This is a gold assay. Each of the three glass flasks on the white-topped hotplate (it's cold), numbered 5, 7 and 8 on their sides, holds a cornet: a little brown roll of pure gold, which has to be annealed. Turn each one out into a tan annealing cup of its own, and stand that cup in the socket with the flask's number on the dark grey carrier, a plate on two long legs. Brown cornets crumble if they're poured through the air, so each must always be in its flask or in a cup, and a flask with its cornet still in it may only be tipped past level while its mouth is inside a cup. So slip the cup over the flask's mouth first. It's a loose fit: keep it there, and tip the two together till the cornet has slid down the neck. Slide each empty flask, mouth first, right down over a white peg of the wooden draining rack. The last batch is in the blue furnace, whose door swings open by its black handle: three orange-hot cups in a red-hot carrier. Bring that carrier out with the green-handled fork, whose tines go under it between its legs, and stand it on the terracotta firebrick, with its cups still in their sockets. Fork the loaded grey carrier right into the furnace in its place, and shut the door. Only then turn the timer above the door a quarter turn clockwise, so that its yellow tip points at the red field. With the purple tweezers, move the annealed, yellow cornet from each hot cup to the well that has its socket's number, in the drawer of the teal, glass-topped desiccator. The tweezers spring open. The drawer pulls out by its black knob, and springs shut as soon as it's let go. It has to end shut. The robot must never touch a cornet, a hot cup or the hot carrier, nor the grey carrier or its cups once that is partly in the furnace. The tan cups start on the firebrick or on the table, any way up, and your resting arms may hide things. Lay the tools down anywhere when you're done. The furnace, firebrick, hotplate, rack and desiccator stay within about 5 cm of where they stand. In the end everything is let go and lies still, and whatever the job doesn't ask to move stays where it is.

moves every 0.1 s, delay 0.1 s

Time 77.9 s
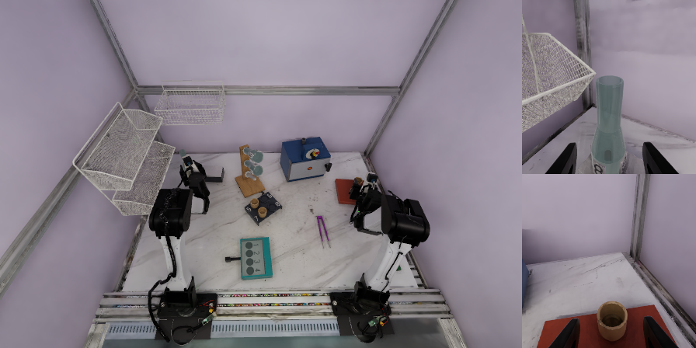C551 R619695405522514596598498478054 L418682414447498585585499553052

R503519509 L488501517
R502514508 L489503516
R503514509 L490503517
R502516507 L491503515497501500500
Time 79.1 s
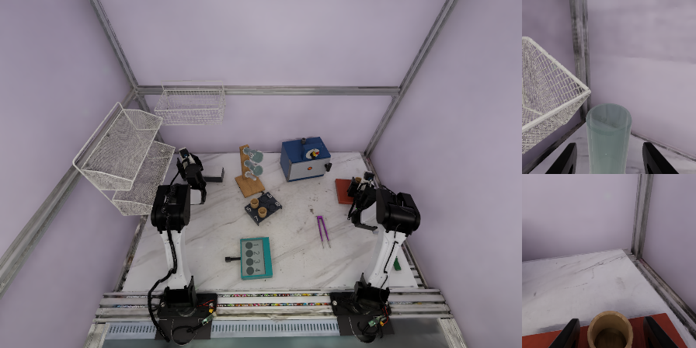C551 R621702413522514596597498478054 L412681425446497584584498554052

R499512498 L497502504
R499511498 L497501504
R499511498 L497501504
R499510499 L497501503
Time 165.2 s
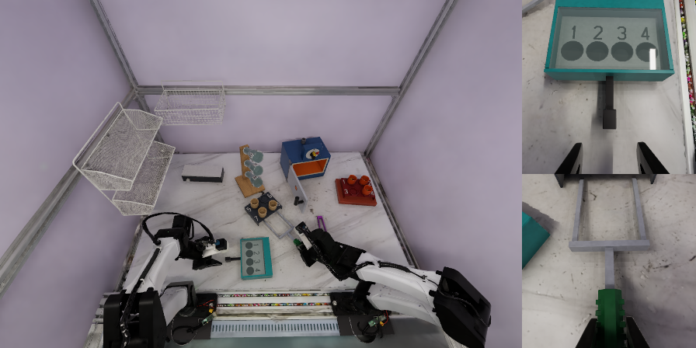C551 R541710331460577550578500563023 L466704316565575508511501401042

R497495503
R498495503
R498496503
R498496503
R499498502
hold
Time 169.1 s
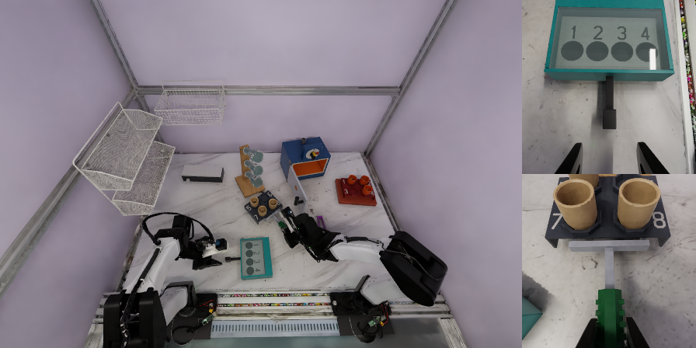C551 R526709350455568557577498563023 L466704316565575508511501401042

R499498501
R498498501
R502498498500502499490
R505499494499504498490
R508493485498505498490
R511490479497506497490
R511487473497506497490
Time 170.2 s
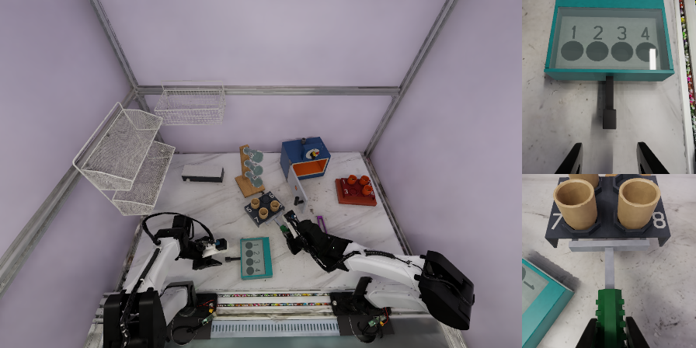C551 R527698339455567558579500562023 L466704316565575508511501401042

R509470484498508494490
R507464487499508495490
R507462489499508495490
R509463490499508495490
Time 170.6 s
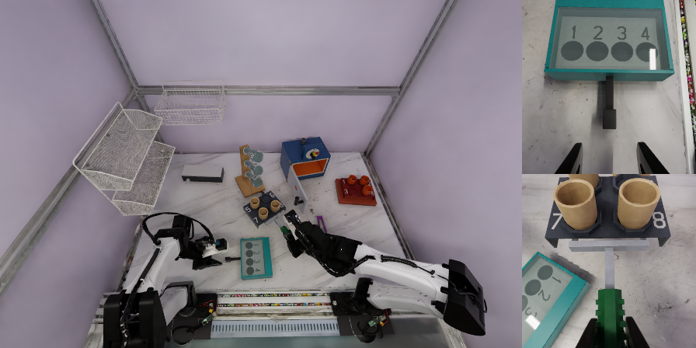C551 R526686334455568558580500560023 L466704316565575508511501401042

R510465492499508494490
R515470495500508494490
R519473498500507493490
R527480504500507493490
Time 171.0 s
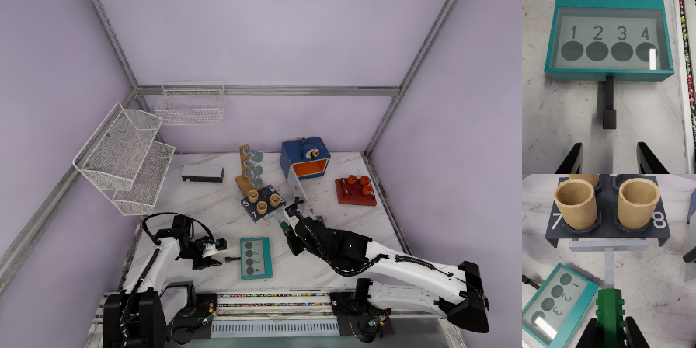C551 R524672331455567559581502559023 L466704316565575508511501401042

R532484509500507494490
R539490516501507494490
R544494520501507495490
R532499513500504495490
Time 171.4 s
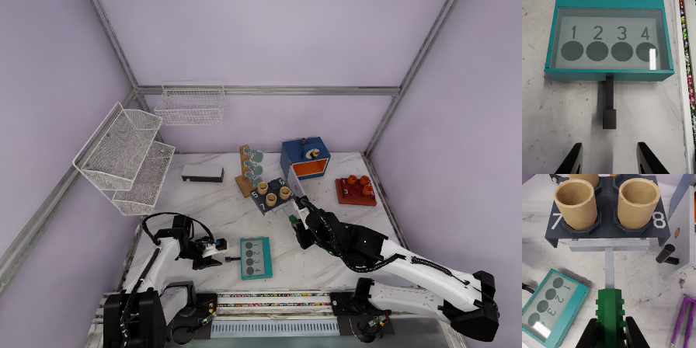C551 R533665335460567563585502553023 L466704316565575508511501401042

R529503512499502495490
R530507514499501495490
R528509514498501495490
R533510516499502495490
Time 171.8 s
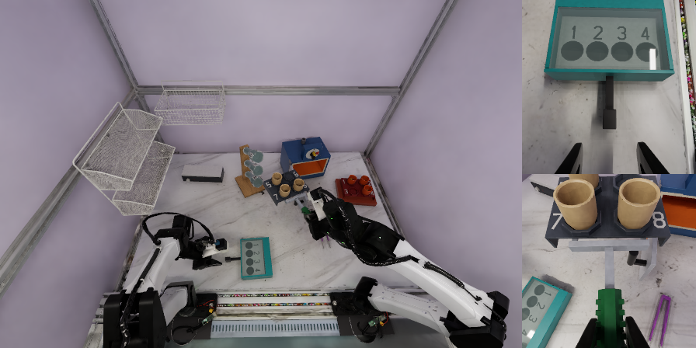C551 R544662341464565567588501547023 L466704316565575508511501401042

R532513514498501495490
R529515513497501495490
R530514515497501496490
R529513516497501497490
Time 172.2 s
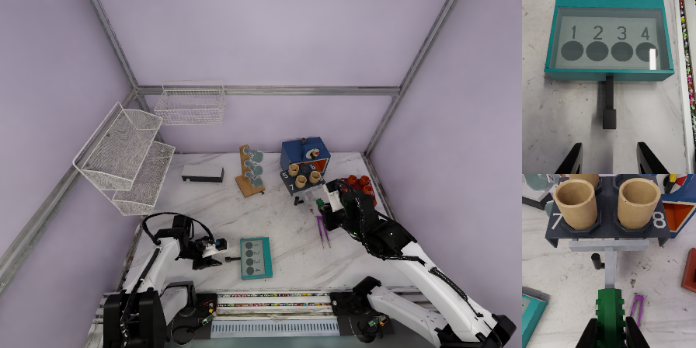C551 R556661348470564571592499539023 L466704316565575508511501401042

R527512516497501497490
R527513517498501498490
R526513519498501498490
R520513519498500499490
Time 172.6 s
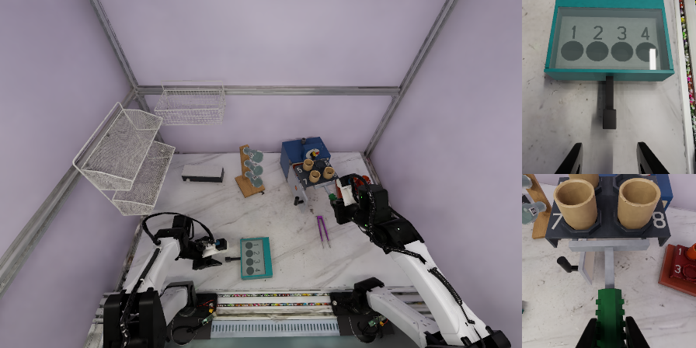C551 R569661354477565573595498532023 L466704316565575508511501401042

R519517521499500499490
R518519522501500500490
R516526522501501501490
R513532521501501501490
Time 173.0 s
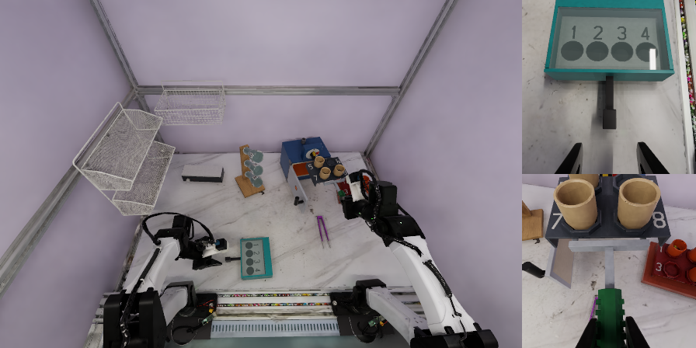C551 R579665359483565574597496525023 L466704316565575508511501401042

R504539518501500501490
R498542515
R494543513502498502490
R492542513502499502490
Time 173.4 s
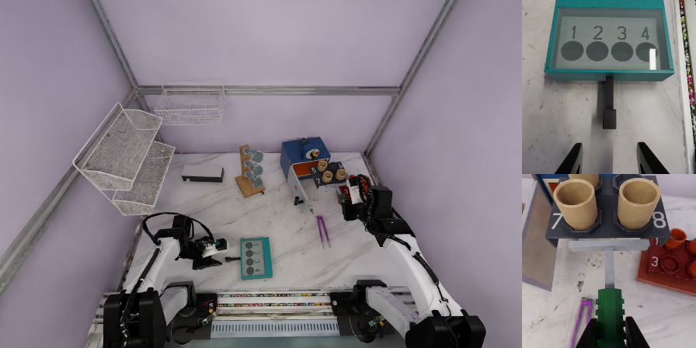C551 R582677363486566574597496522023 L466704316565575508511501401042

R490537514502499502490
R489533515502500502490
R490520513503500502490
R489516514503500502490
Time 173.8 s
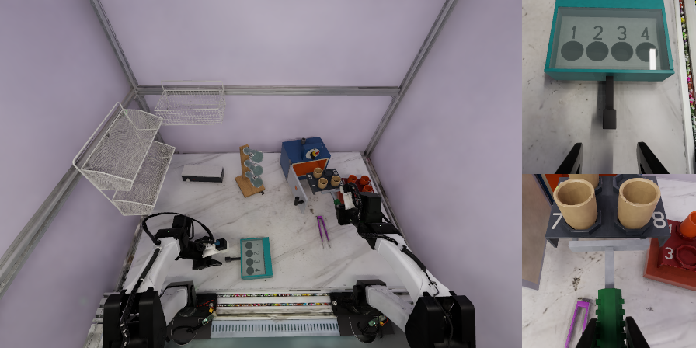C551 R581689365485567573597496523023 L466704316565575508511501401042

R489514514502501502490
R490514512
R490516509
R491515508
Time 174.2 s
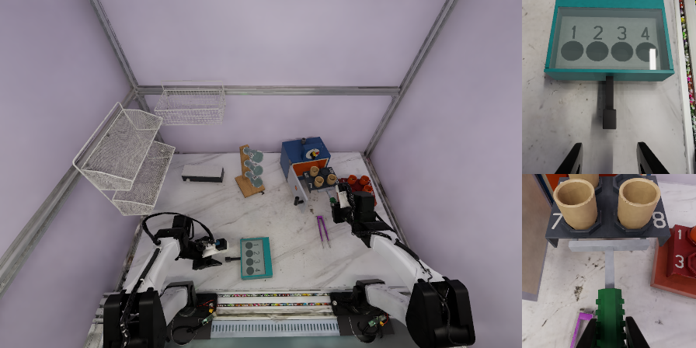C551 R578691368485565574597496523023 L466704316565575508511501401042

R490514508498501502490
R490514507
R493511505
R493509505499500501490
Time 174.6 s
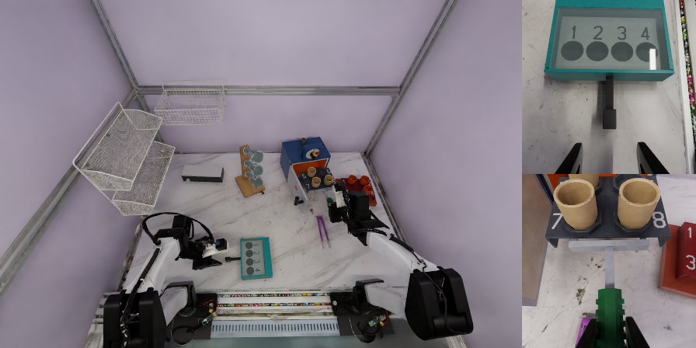C551 R576694370484566573597497524023 L466704316565575508511501401042

R492508505
R491510505499499501490
R492509504
R494507503
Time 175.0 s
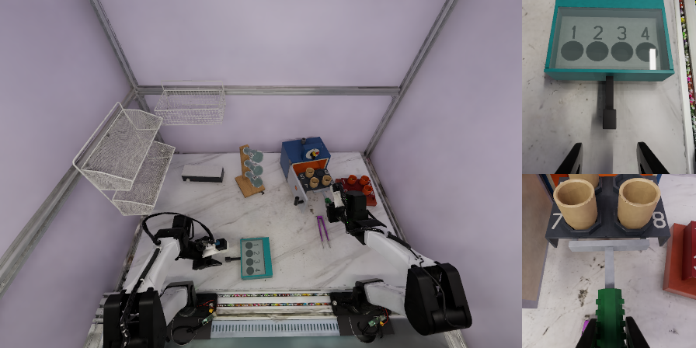C551 R574695371484567573597497524023 L466704316565575508511501401042

R495505503
R496504503
R496504503
R496505502
R496504502
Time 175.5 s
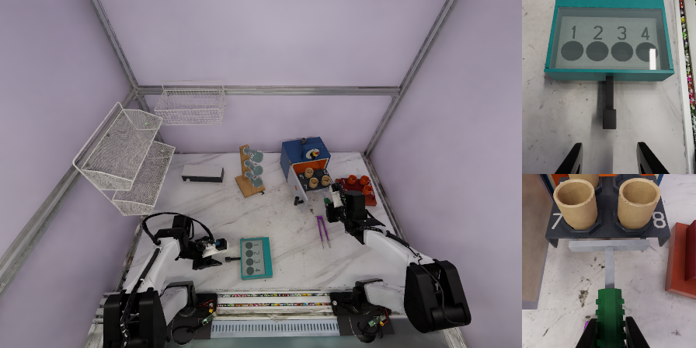C551 R574696371484567572597497524023 L466704316565575508511501401042

R498502501
hold
hold
hold
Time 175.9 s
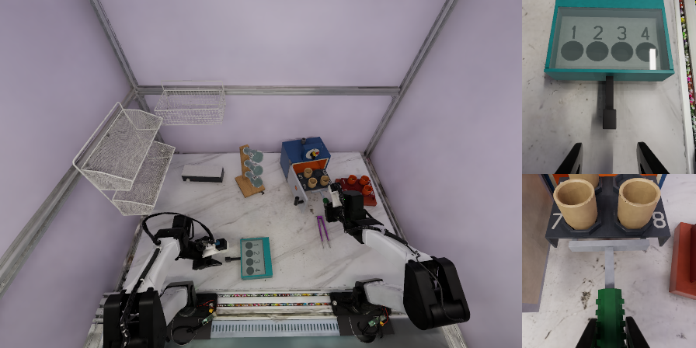C551 R573697371483567572597498525023 L466704316565575508511501401042

R501502499
R500502499
R500502499
R500502500
R499501502
R498501506
R496500510
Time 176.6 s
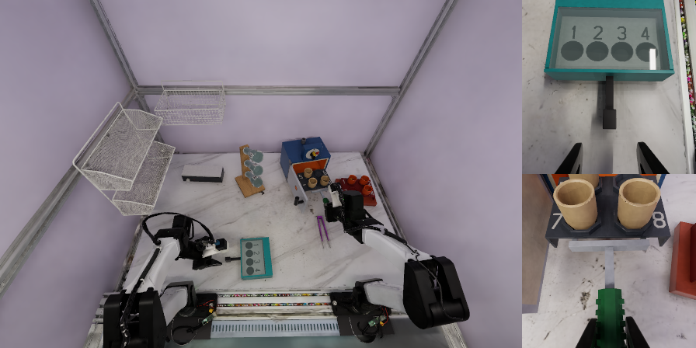C551 R573697372483567572597498524023 L466704316565575508511501401042

R495497514
R494492517
R495486518503500501490
R495484518504500501490
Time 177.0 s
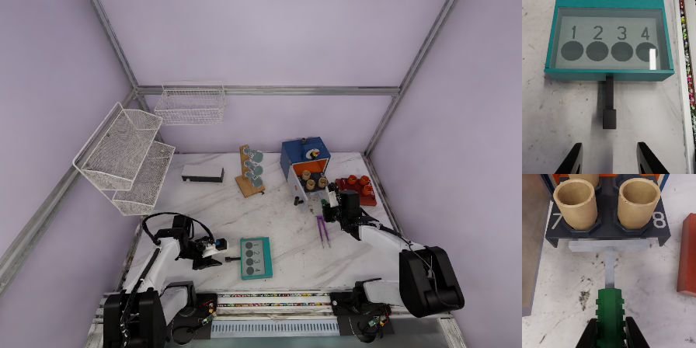C551 R572701373484570569597498525023 L466704316565575508511501401042

R495486516504500501490
R495489515
R496491512
R497491511
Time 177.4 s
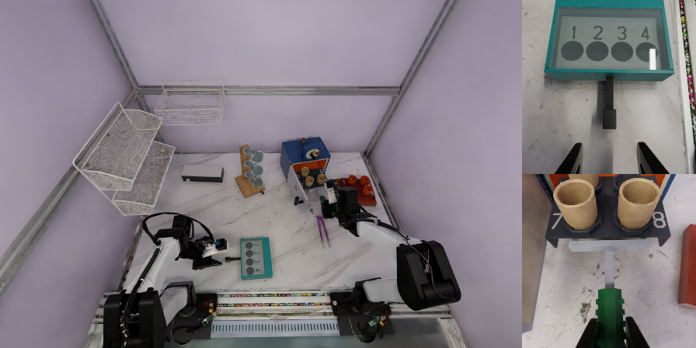C551 R571700376483569570597498525023 L466704316565575508511501401042

R497490511502500500490
R497489511
R497489509
R498490507
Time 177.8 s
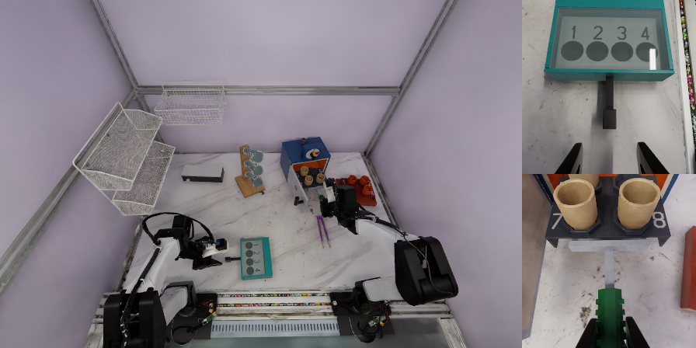C551 R570700378483570570597498525023 L466704316565575508511501401042

R498490506
R498491506
R498490506
R499492505
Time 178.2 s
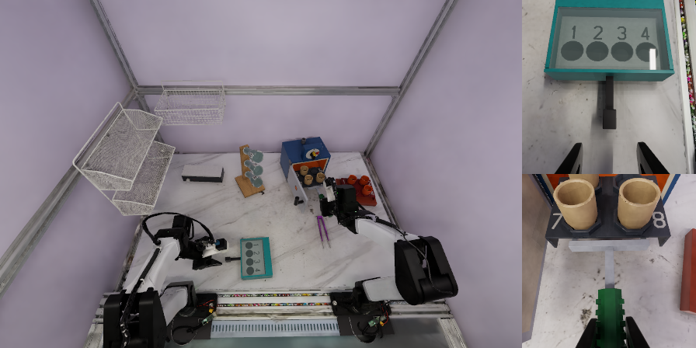C551 R570699378483569570597498525023 L466704316565575508511501401042

R500496502
hold
R501502498
R501502498
